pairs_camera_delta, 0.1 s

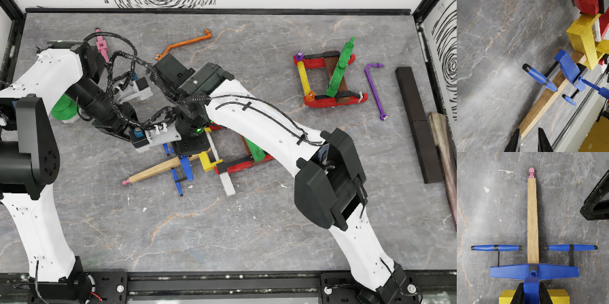R -110 -8 807, -36 46 81, -35 -87 34, 11. L -207 -32 853, 56 58 59, 68 9 -73, 15. Camera 853, 2 -36 -93

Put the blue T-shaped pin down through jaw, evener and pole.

R: position x=+0 y=+0 z=+3 rotation rx=-0.1 ry=+0.1 rz=+0.0 grip=-11 | L: rotation rx=+0.1 ry=+0.1 rz=-0.1 grip=-1
